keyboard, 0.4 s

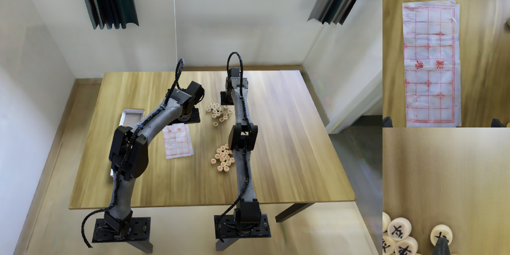R 208 897 768, -1 93 36, 100 0 3, 0. L -25 776 566, -6 92 38, 99 1 13, 92. Camera 932, 1 83 56, 100 -2 0

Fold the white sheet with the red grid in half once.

-
